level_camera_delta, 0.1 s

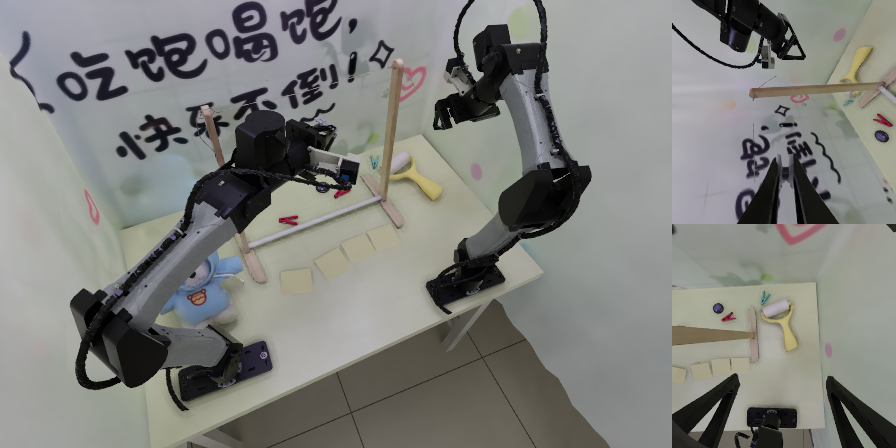R 281 576 716, -17 88 44, 94 0 35, 93. L -12 472 551, 59 18 79, -9 98 -16, 15. Camera 878, 0 81 58, 100 0 0

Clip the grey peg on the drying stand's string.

L505460508516505492495
